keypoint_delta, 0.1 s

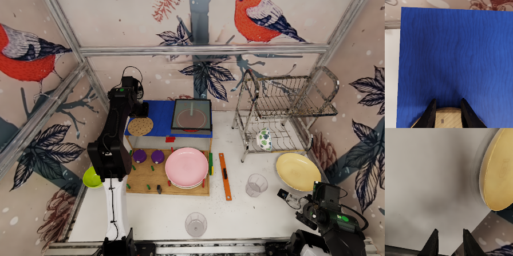R 437 731 192, 28 89 37, 54 -46 70, 27. L -257 619 607, 1 89 46, 100 0 -2, 30. Camera 797, -1 77 64, 100 1 0

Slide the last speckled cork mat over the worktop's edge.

R500500500498502497502498503 L499499489495507485504508485
